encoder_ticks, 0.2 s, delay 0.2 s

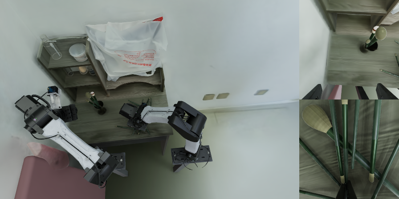R joints 58 100 56 -33 2 80, 187 55 16, 16 17 -97, -37 -90 -22, 3. L joints 49 60 78 -81 23 38, 186 341 274, 56 5 -83, 9 -100 0, 78. Camera -152 -14 965, 47 -2 -88, -8 -100 -2
2707,3187,2690,1673,2076,2963,3,2602,2736,2933,1122,2312,2483,78

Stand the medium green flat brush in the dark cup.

2710,3154,2664,1682,2156,2947,0,2602,2736,2933,1122,2312,2483,78
